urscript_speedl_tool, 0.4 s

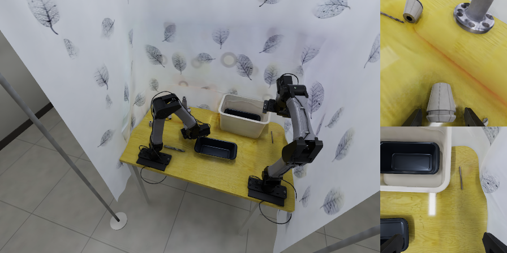R 445 688 738, 14 89 43, 96 -1 -29, 92. L -18 976 880, -25 61 75, 89 -16 42, 50. Camera 998, 0 73 68, 100 0 0

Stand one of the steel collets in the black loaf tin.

speedl(in_tool([0.000, 0.000, 0.000, 0.00, 0.00, 0.00]), a=5) # right
rq_move(0) # right
speedl(in_tool([-0.001, 0.003, -0.001, -0.03, -0.01, 0.00]), a=5) # left
rq_move(131) # left
